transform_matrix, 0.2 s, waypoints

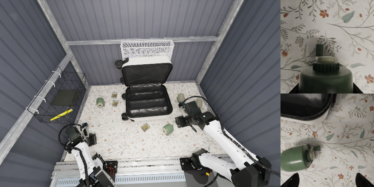R 236 -236 146, 43 10 -90, 24 -97 1, 79. L 164 400 59, 45 10 -89, 21 -98 -1, 63. Camera -124 49 873, 65 -1 -76, -4 -100 -2
right matrix: 0.867 0.244 0.435 0.236 0.225 -0.970 0.096 -0.236 0.445 0.014 -0.895 0.146; gripper: 0.079
left matrix: 0.871 0.205 0.447 0.164 0.179 -0.979 0.100 0.400 0.458 -0.007 -0.889 0.059; gripper: 0.063

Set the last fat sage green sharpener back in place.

right matrix: 0.901 0.240 0.361 0.237 0.229 -0.971 0.074 -0.269 0.368 0.016 -0.930 0.139
left matrix: 0.858 0.157 0.490 0.168 0.138 -0.988 0.074 0.408 0.495 0.004 -0.869 0.056; gripper: 0.052
